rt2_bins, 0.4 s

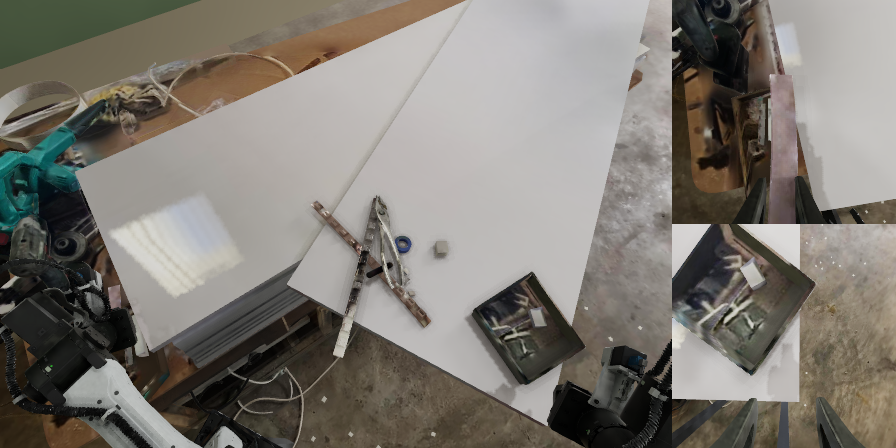R 307 -258 325, 53 -2 -85, -5 -100 -1, 42. L 94 508 275, 30 47 -83, 73 -67 -12, 20. Camera 97 52 970, 46 21 -86, 42 -91 0

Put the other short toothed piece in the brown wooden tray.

0 128 128 128 128 128 128 140 102 149 114 127 131 134 216
